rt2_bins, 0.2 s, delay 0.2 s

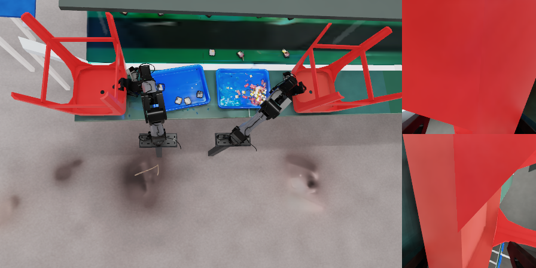R 288 -623 59, 18 -87 -46, 2 -47 88, 92. L 272 418 73, 2 88 -48, 0 -48 -88, 92. Camera -247 203 1511, 18 -15 -97, -3 -99 14

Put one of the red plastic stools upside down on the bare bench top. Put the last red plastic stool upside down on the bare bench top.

0 128 130 124 128 127 130 0 128 125 125 128 128 127 0
